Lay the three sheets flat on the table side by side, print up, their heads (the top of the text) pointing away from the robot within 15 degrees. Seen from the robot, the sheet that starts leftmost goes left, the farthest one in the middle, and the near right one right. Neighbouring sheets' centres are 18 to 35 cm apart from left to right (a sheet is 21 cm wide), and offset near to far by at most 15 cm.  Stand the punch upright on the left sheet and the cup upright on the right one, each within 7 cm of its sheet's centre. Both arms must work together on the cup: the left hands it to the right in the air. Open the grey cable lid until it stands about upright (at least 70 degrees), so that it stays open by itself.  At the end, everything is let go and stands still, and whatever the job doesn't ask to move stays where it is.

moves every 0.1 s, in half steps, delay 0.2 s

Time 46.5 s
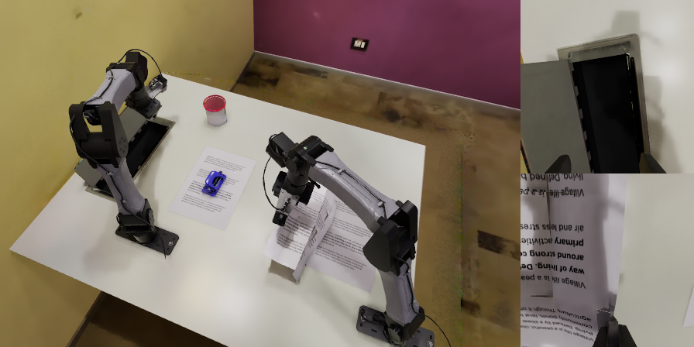C558 R522701351491600504408490537009 L403700439488594533584527453052

R426560526501502506491 L595480525520510474500
R428562524499504506491 L597480528520510472500
R426560522499504506491 L597484530520510472500
R425560520499504506491 L597488530518510472500
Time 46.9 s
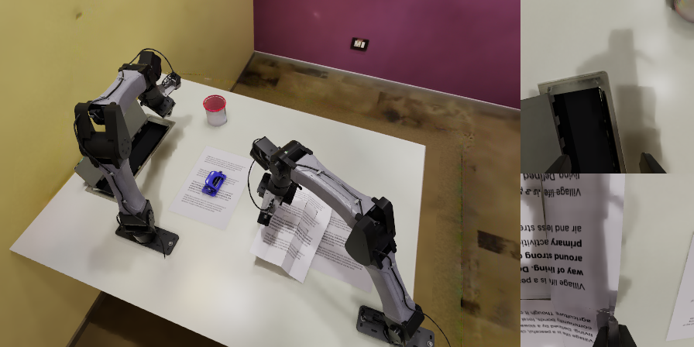C558 R510711356489599506407487535009 L418699444500592540582523448052

R425562516497504506491 L597492530518510474500
R449548505495504503491 L597498530516512474500
R477534493492504499491 L599504530514512474500
R499520480488502496491 L597510532512512473500
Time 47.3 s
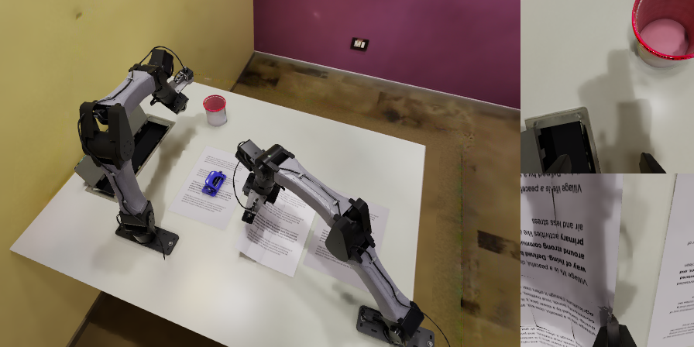C558 R498718362484598510408481535009 L431696448511587548581520445052

R503512480490502497491 L599510532512512473500
R503516480490502497527 L599504532512512473500
R505518478488502496527 L600500534514512472500
R505518478489502494520 L600494534516514472500
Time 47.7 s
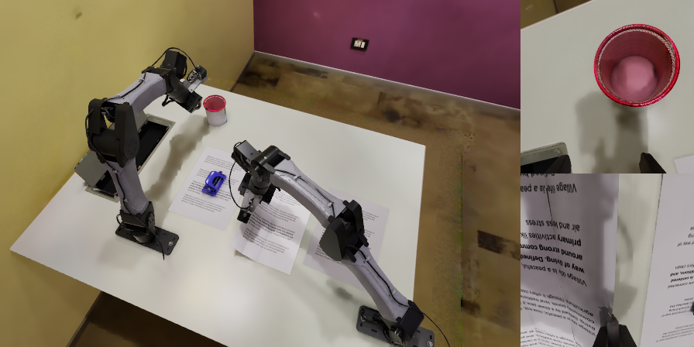C558 R497718363484598511408481535015 L444699452521583551578516440052

R503518480490500497500 L602488538516514472500
R502488484494500501500 L575484530513510476500
R501452490499500510500 L549478523511506481500
R512426488502502512500 L530472518510502485500
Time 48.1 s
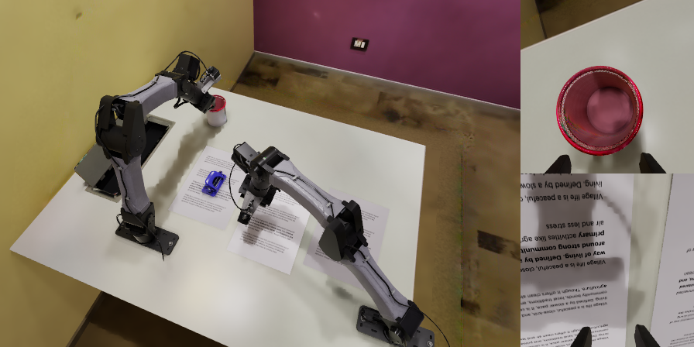C558 R498720360486599507408484537034 L457702455531580552575512436052

R518402484504506513500 L522470515510502487500
R532386474507514511500 L520472513510502487500
R538376471507520511500 L520472513508502489500
R545392464503522506500 L517476510507502491500
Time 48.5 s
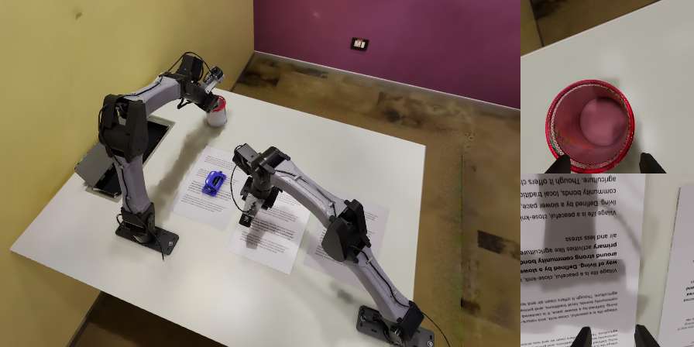C558 R500715357485599504409485539034 L458701457533578553576512436052

R541410469503520505500 L513482506505502493500
R538432473502518502500 L508492501
R529450482502512502500 L504496499
R527450483504510503500
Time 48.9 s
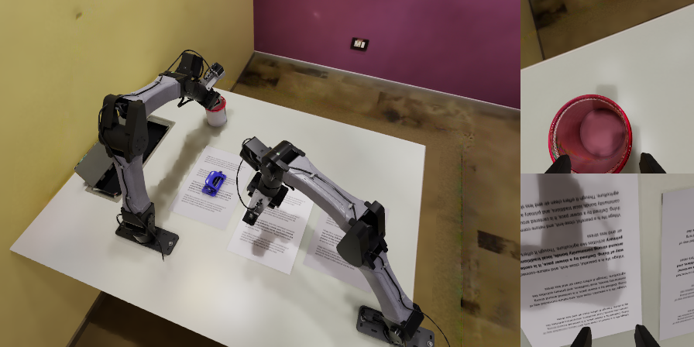C558 R506704351485599504413485548034 L460698458537575555576510435052

R524448487506508503500
R524446485506508503500
R524444487506508503500
R524446489506508503500
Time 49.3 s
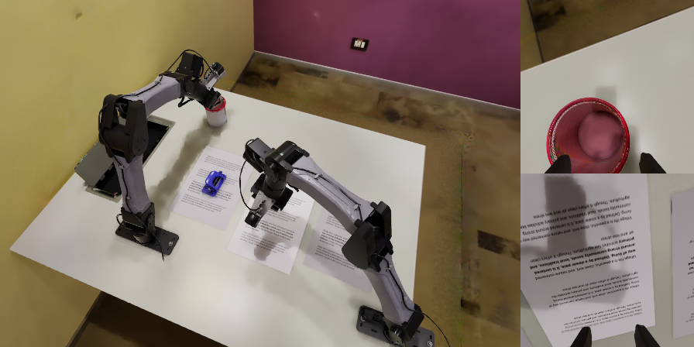C558 R508703349486599503415487552034 L460698458537575555575510435052

R522450489506506503500
R522450489508506503500
R522450489508506503500
R519454493508504503500
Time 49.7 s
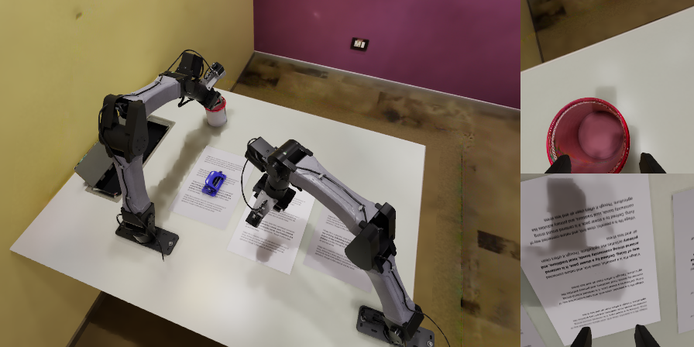C558 R510701347487599502417488554034 L460698458537575555575510435052

R515458496508502503500
R512462498508502503500
R512464500510500503500
R510464501510500503500
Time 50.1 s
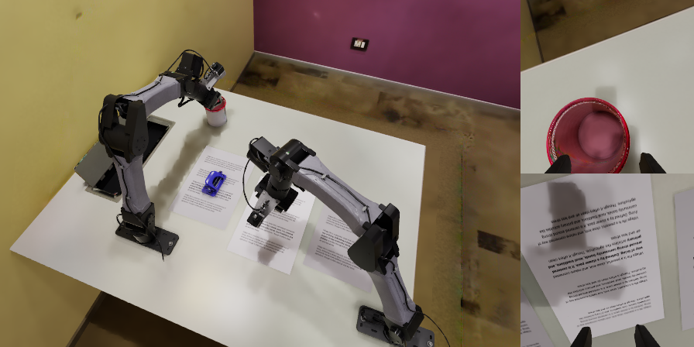C558 R511699346488599502418489556034 L460698458537575555575510435052

R510462501510500503500
R508464503510500503500
R506476503508500503500
R503488505
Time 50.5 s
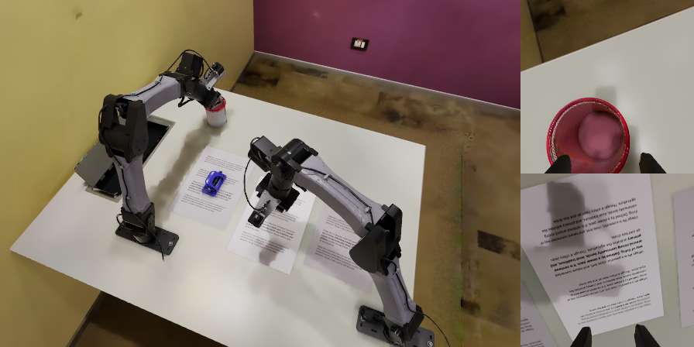C558 R512696345486599504418486556034 L460698458537575555575510435052

R501500504
R499508504
R499508504
R497508504
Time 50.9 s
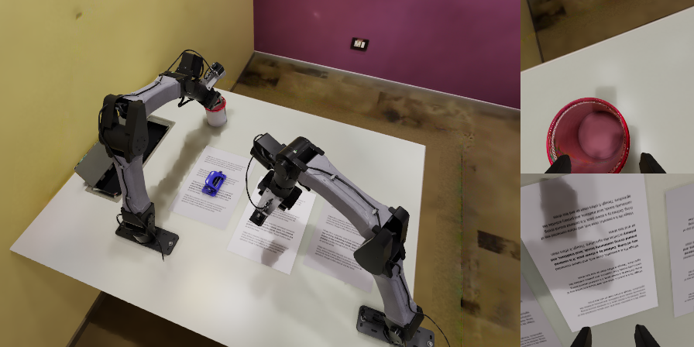C558 R512694346485599506418485556034 L460698458537575555575510435052

R497506504
R498506502
R498506502
R497504504
R497502506
R495500505
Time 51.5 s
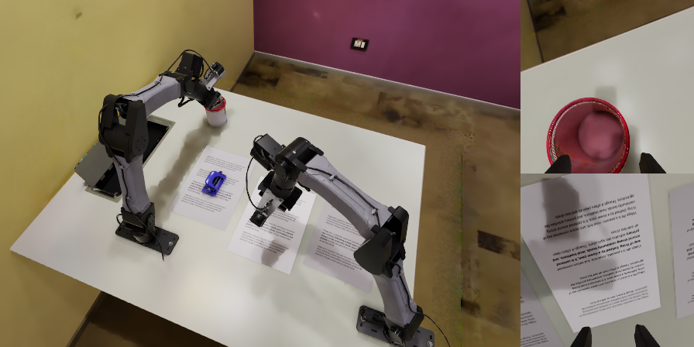C558 R513694345486599505418486556034 L461698458537575555575510435052

R495500503
R497500504
hold
hold
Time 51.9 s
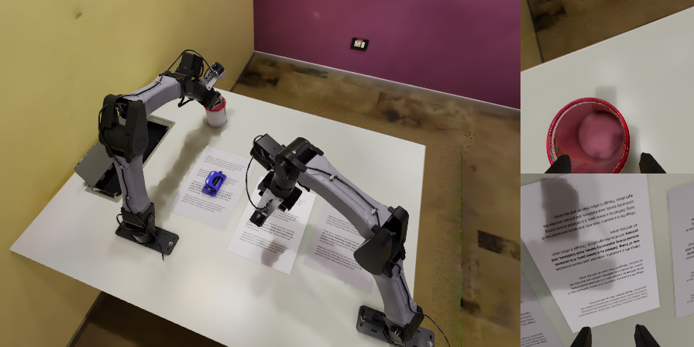C558 R512694346486599506418485556034 L461698458537575555575510435052

hold
L508522499
L518542499500502502500
L526556504
L528552514504502499500
L521544523
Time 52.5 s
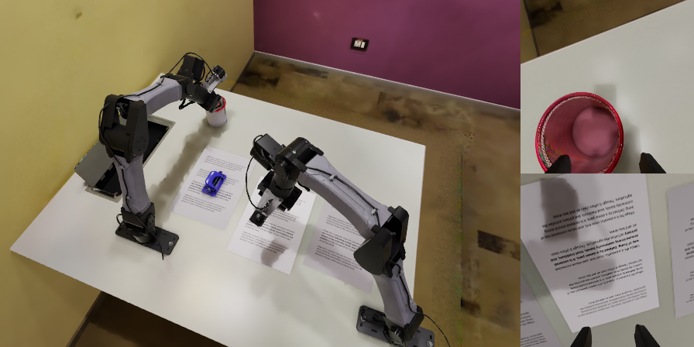C558 R512694346486599506418485556034 L462702455538576552574509433052

L514552528
L512558530
L510562528
L507556523
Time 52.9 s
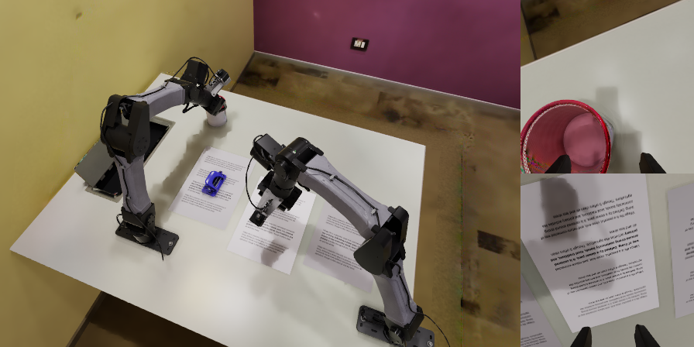C558 R512694346486599506418485556034 L465704457540574554573510433052

L505552521
L507550521
L507554521
L507558521
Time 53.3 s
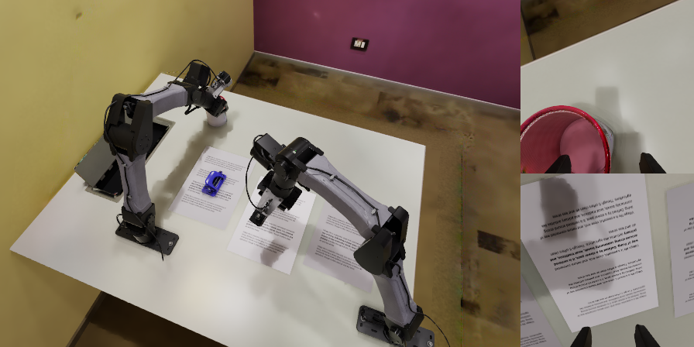C558 R512694346485599506418484556034 L466706458540574555573511432052

L505558521
L503552519
L502546516
L502540514
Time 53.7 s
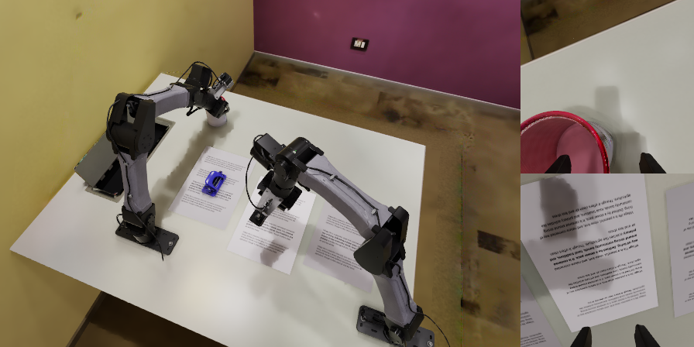C558 R512694346485599506418484555034 L467709459540574554573510432052

L502542512
L500542512
L500542512
L499538510496496501460
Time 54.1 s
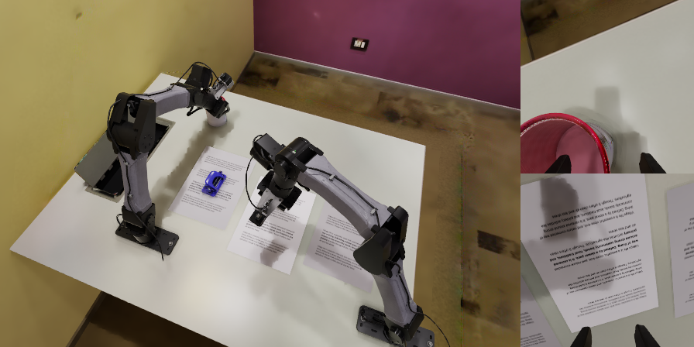C558 R512694346486599506418485555034 L467710459540573555573510432052

L499522506498498502460
L499506504500500500467
L500508500498500502486
L500506500498500502486
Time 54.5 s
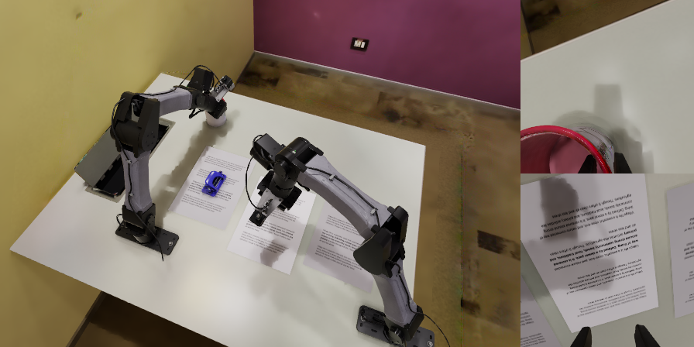C558 R512694346486599506418485555034 L467713461539574555574511434015

L500506498498500502486
L500506498
L500506498
L500506498
L500506498
L500506498
L500506498
L500506498
L500506498
R511494506495514505500 L500478498
R523488511490526513500 L500450498
R529482512485538520500 L510432483498506500490
R538478515483548524500 L518412470500508500490
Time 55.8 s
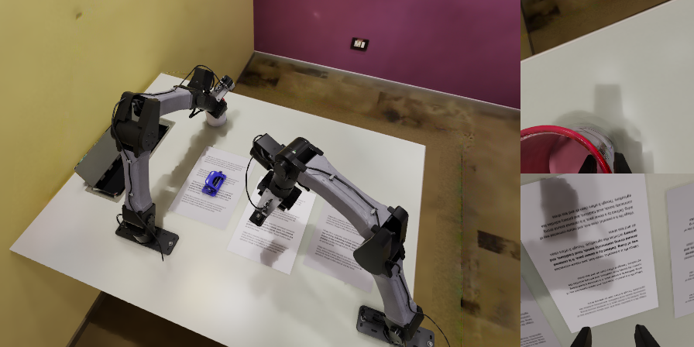C558 R512694346485599505419484557034 L467713461538575554574510434015

R541464512482550526500 L533412452504516499490
R533450509486550530500 L543406437508524497490
R531446506486550530505 L548398428513528494490
R531450506484550530500 L549394422515530492490
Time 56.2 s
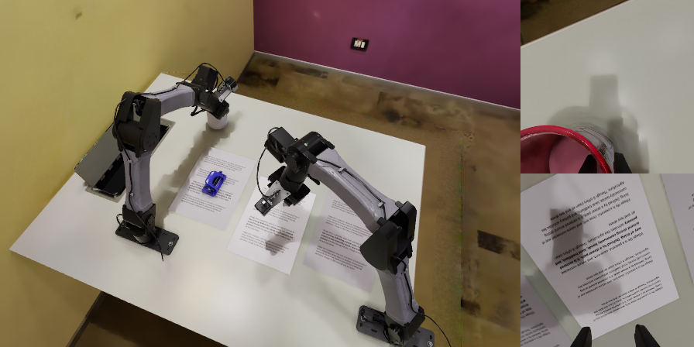C558 R519695350478597500435485575034 L471713455538580547571507430015

R531454506484550530500 L550406414513532492490
R531458506484552530500 L551418412511534491490
R529456506484552530500 L549426410509534491490
R527452508483552532500 L547426410509534491490
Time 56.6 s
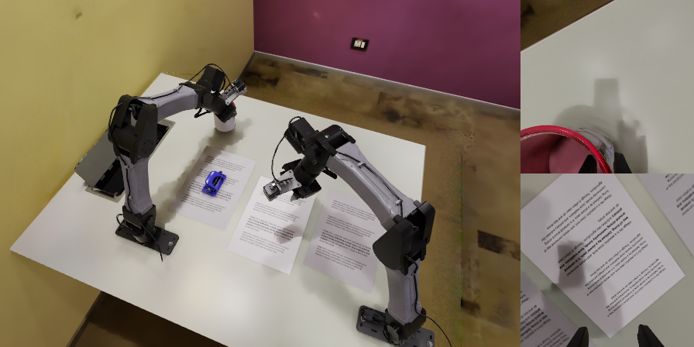C558 R525692352468595498456486589039 L480707445544579543562509422015

R527452510485550532500 L547424410511534491490
R529454508483550532500 L547422410512534489490
R529454508483550532500 L545424407510534489490
R527452510485550532500 L541428409510534489490
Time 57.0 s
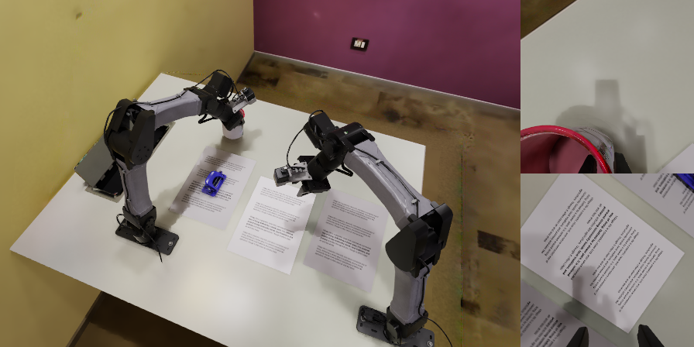C558 R530689355457590500480490598039 L488705432549579537550508414015

R527452510485550532505 L539432406510532489490
R527452510485550532505 L537434404510532489490
R529452512485550532500 L537436404508532489490
R529452512485550532500 L535436404508534489490
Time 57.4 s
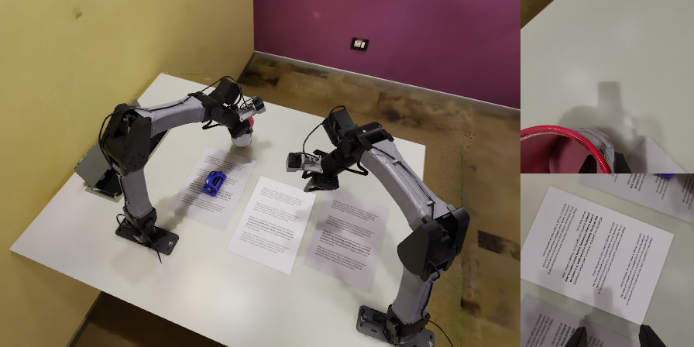C558 R535686357448585504505498600043 L495703420554579530538508408015

R529452512485550532500 L531438405508534489490
R527452512485550532500 L530440403508534489490
R515458506490536525500 L530442401506534489490
R506464501498522518500 L528444401506534487490
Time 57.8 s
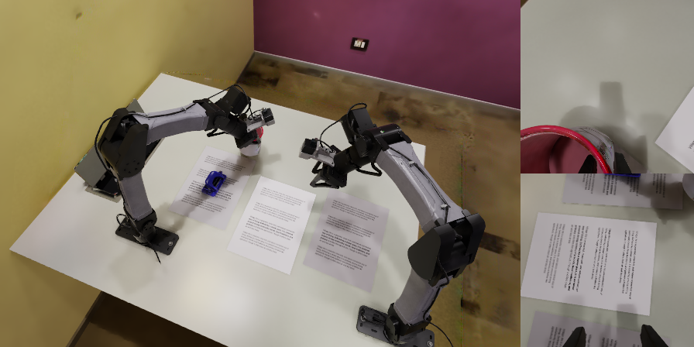C558 R540683360442581510525507596043 L502701409557579523527508404015

R497470495500510514500 L526444401506534487490
R497474494503506510500 L524446402506534487490
R499474492503506510500 L526444403506534487490
R499476492505504509500 L524446402506534487490
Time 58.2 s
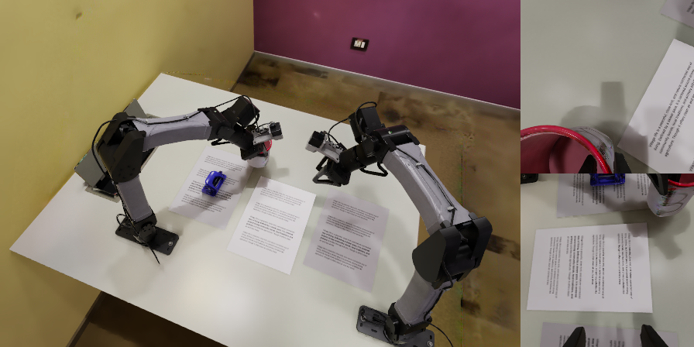C558 R541681361439578513535512593043 L509701393560579513511508401015

R501478494505504507500 L522448402504534486490
R500482498503502505500 L520448402504534486490
R502492502 L519448404504532486490
L519450404504532486490
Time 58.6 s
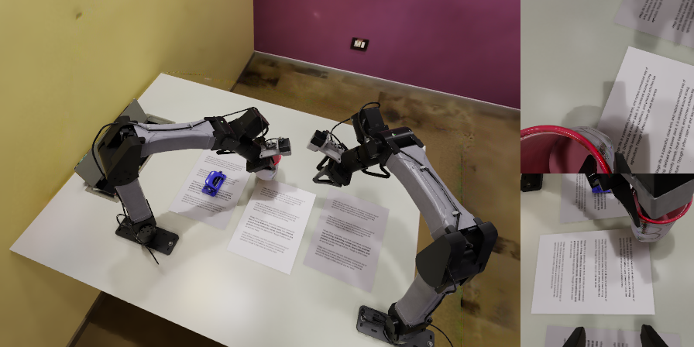C558 R541678360436575516536511592043 L515701379561579504497508400015

R502504502 L519450404502532486490
R500504502 L519450406502532484490
L518452414502530486490
L517452424502528486490
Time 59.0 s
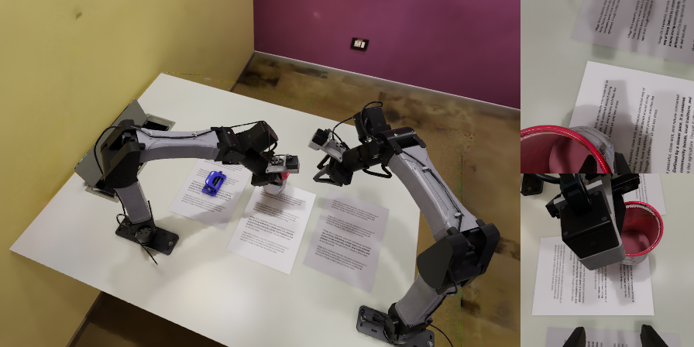C558 R541678360436575516537512592043 L519701365561579496483508402015

L515452435502524486490
L510452459500518486490
L511452465500516486490
L512452469500516486490
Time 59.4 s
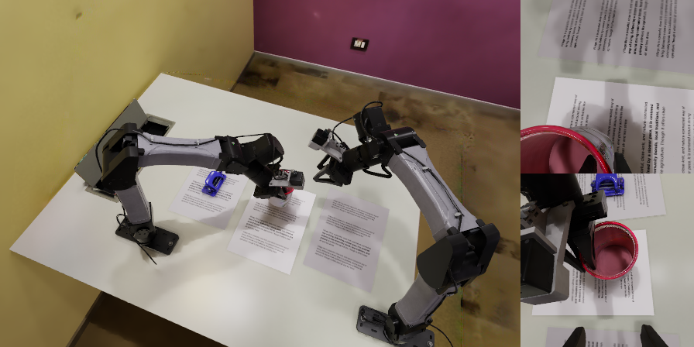C558 R541678360436575516537512592043 L522701355561579490473508404015

L515454466500516486490
L515454468500516486490
L516452472500514484490
L518450474500514484490
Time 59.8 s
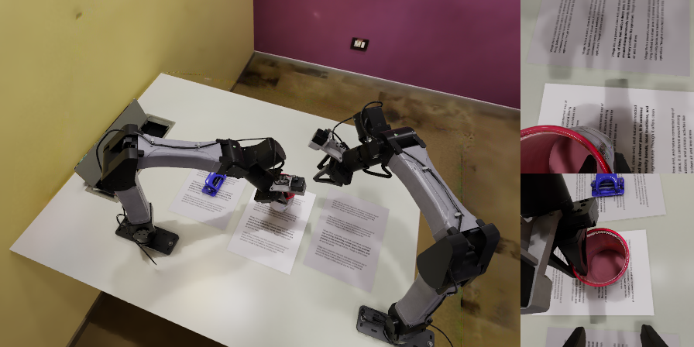C558 R541678360436575516537512592043 L522701351560579488470508405015

L518450474500514484490
L520450474500514484490
L517450480500514484490
L516448486500512484490
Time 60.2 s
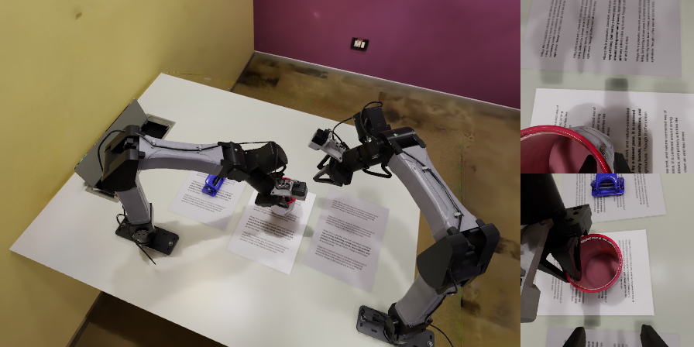C558 R541678360436575516537512592043 L523702348559579486468507406015

L514448490500510484490
L512448489500510484490
L512450489500510484490
L512450489500510484490
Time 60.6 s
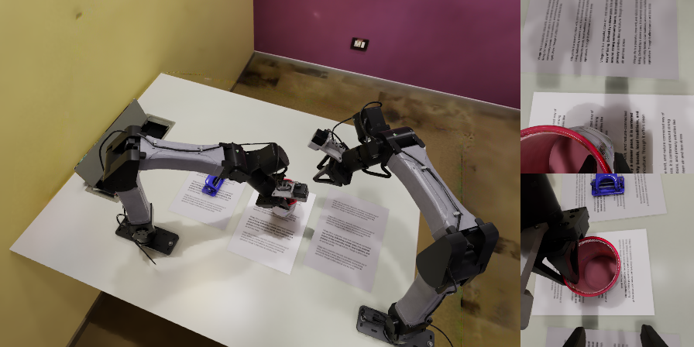C558 R541678360436575515537512592043 L523702348560579486467508406015

L509454491500508486490
L507460493500506488490
L503468496501504490490
L500472498501502492490
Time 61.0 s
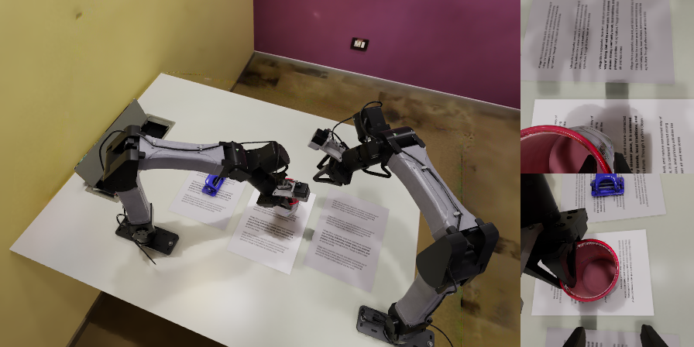C558 R541678360436575516537512592043 L525699347561577483464508407015

L500478500501500494490
L500486502
L500496502
hold
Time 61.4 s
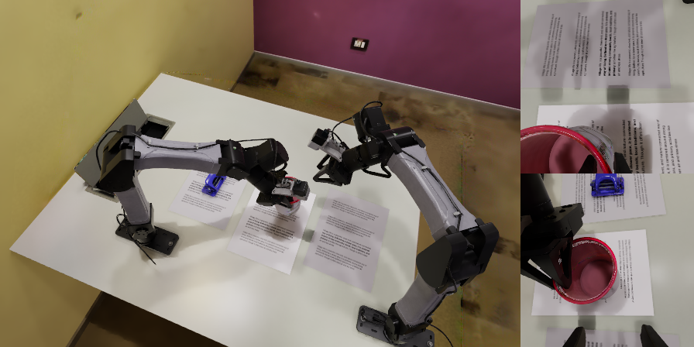C558 R541678360436575516537512592043 L525696346564575482463510408015

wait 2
R479514505
R458528512
R443542520
R428550524
R434556525
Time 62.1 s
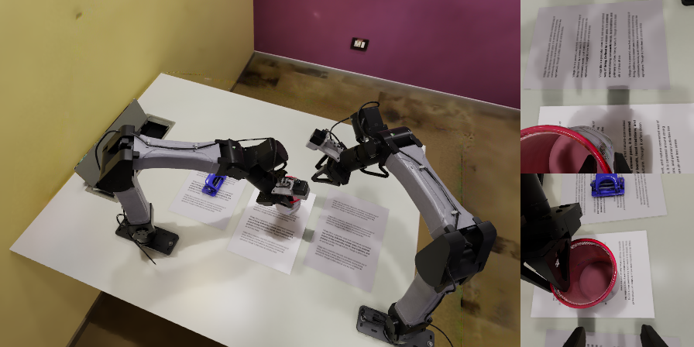C558 R537680361436575515535512593043 L525696346564575482463510408015

R446556523500506500500
R465548519500508500500
R473544517500508500500
R478540515502506500500
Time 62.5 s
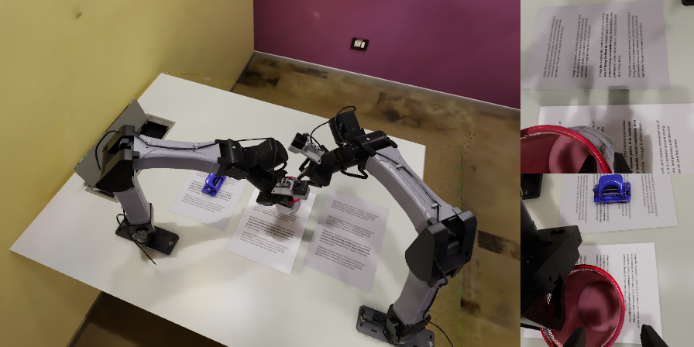C558 R528686364436575514535512593043 L525696346564575482463510408015

R478542511
R483536508
R485534506
R485532506
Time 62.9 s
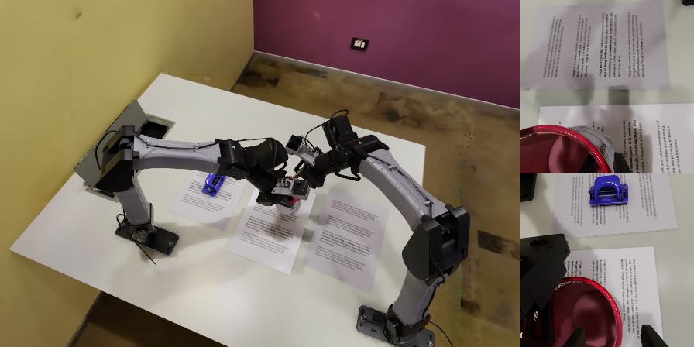C558 R526690365435575515536512593043 L525696346564575482463510408015

R485536504
R486540502
R486540502
R488534502
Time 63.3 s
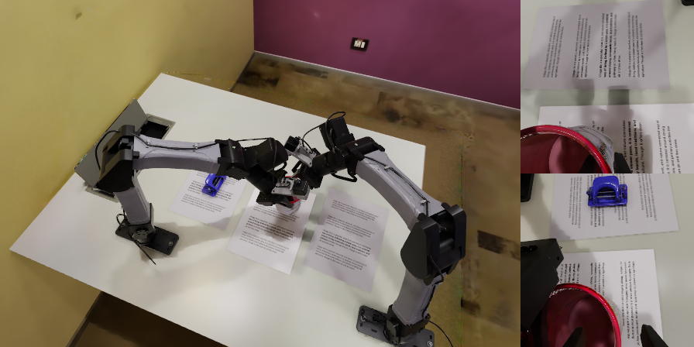C558 R525692366435574516536511593043 L525696346564575482463510408015

R492528503
R494524501
R496522499
R496524499
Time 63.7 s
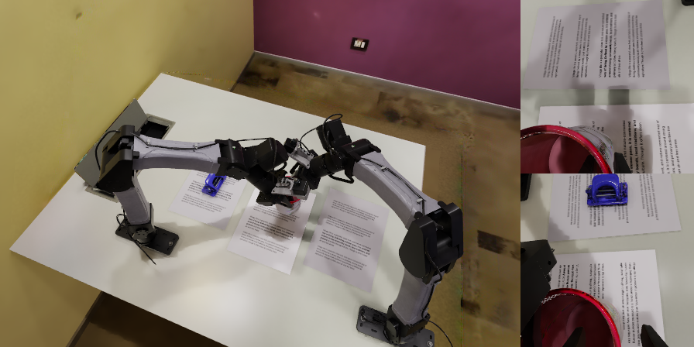C558 R524693366435574516536511593043 L525696346564575482463510408015

R496524499
R496520499
R496510499498502498460
R498504502500502498460
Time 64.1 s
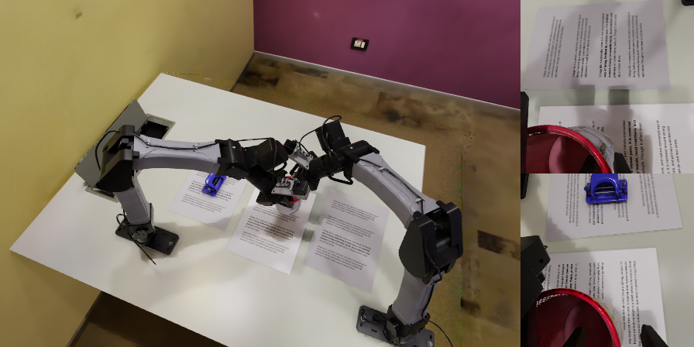C558 R523696366436575516537512592043 L525696346564575482463510408015

R502502502500502498477
R505502495500496500486
R505502495500496500486
R503502494500494500486
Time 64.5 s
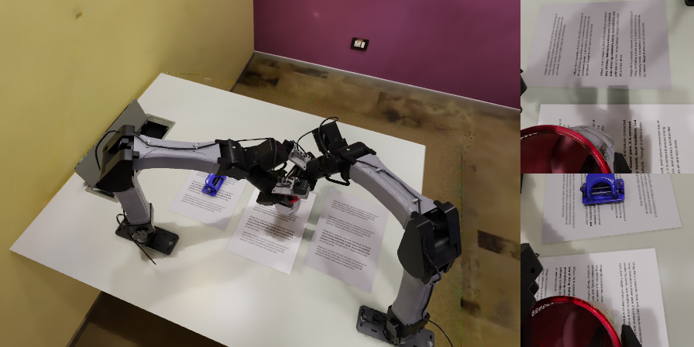C558 R522696366437575518539511591014 L525696347564575483465509407015

R501502492
R501502492
R501502492
R501502492
R501502492
R501502492
R501502494
R501502494
R501502494 L500500498502504498533
R501502494 L500500498502504498533
R501500494 L500500498500502500525
R499494504496506501490
R499492508497508504490 L498504500495494503500
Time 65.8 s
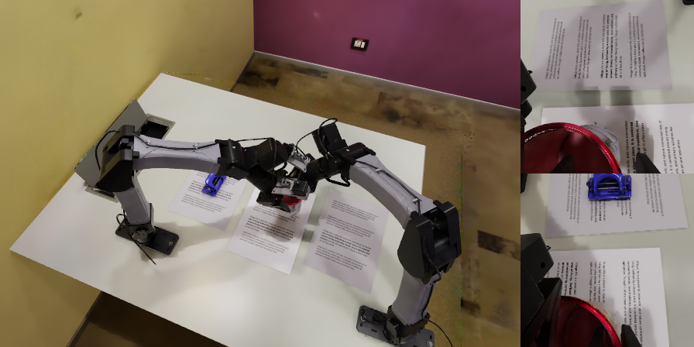C558 R522697365437576515533510594014 L525695346564575483462512408046

R499492508497510504490 L498504500495494503500
R499490510497508504490 L498504502495494503500
R499490510500508502490 L498504502495494503500
R499490510502506502490 L481482505496496501500
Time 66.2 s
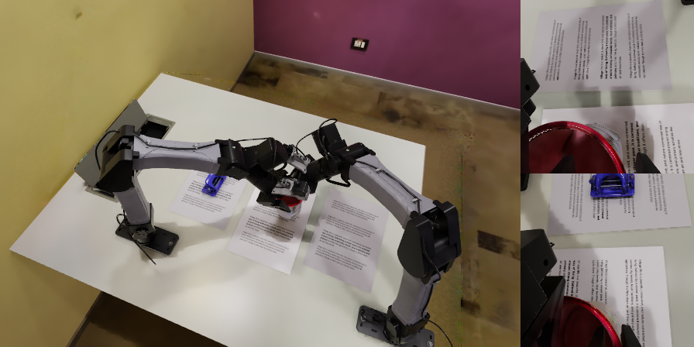C558 R522697364437576514534512593014 L525695346564574483462512408046

R499490508 L467462508
R527494498504508501490 L452442510
R554498487504514501490 L443432514
R578500474504520501490 L438436522499496504500
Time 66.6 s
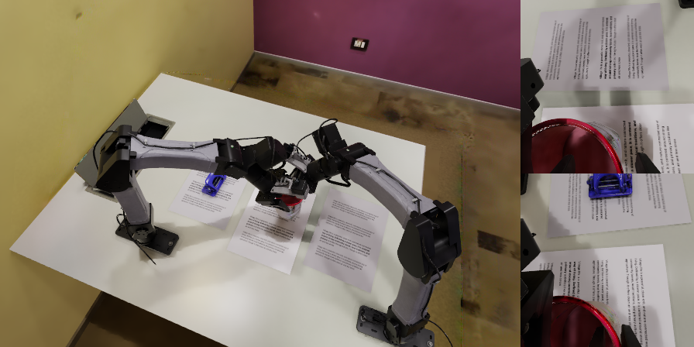C558 R523697364437576514537513592014 L524693346565574482463511408046

R587486470508522501490 L436442523497494506500
R580472473516520502490 L429454529495486507500
R580474477516520502490 L425462534493480507500
R580484475514520500490 L422468536493476507500
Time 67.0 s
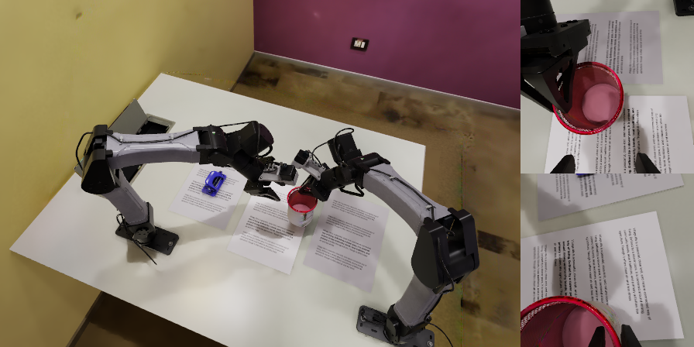C558 R536701359439577519547517587014 L514682351566573485468510406046

R582492473510520499490 L422476538491474509500
R583494471510520497490 L420490537488472512500
R583494471510520497490 L418500539486470514500
R583494469510518497490 L416504537484470514500
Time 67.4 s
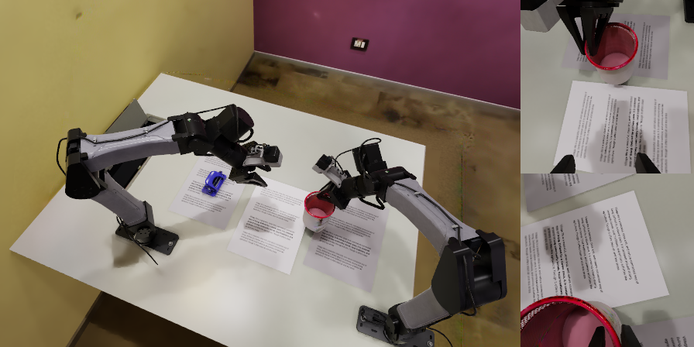C558 R550701355441576527557516580014 L505673357570571492480509402046

R581496469510518497490 L416502535484470514500
R581498467510516497490 L439508520486480512500
R578500464510514497490 L461516505488490512500
R574506462508512497490 L481522493490498511500
